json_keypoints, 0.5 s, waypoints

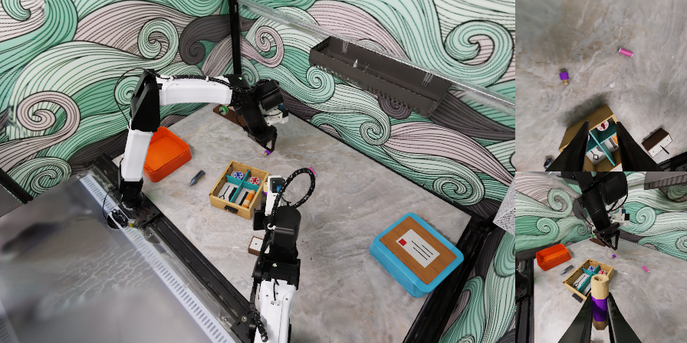R 230 -83 208, 58 78 -22, 79 -61 -10, 20. L 412 81 144, 25 -22 -94, -16 -97 19, 39. Camera -96 -360 821, 46 44 -77, 69 -72 0
{"right": {"points": [159.9, -177.2, 234.4, 214.3, -71.1, 210.4, 245.4, -95.3, 206.6]}, "left": {"points": [381.0, 107.4, 257.0, 406.8, 52.0, 149.5, 416.5, 109.3, 138.6]}}

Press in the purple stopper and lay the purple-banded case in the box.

{"right": {"points": [159.9, -177.2, 234.2, 218.8, -74.6, 209.8, 240.9, -91.8, 207.1]}, "left": {"points": [422.5, 130.8, 202.5, 457.3, 91.0, 90.6, 462.1, 151.0, 87.0]}}
